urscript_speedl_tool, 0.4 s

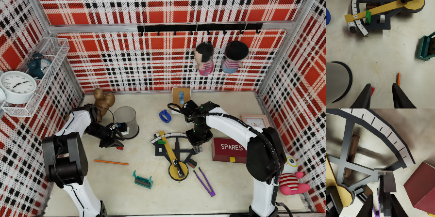R 145 787 443, 0 100 2, 93 0 36, 25. L -203 775 445, 64 77 0, 0 -1 -100, 29. Camera 898, -1 77 64, 100 1 0

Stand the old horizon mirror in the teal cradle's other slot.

speedl(in_tool([0.000, 0.000, 0.001, 0.02, -0.01, 0.01]), a=5) # right
rq_move(255) # right
speedl(in_tool([0.000, 0.000, 0.000, 0.00, 0.00, 0.00]), a=5) # left
rq_move(174) # left
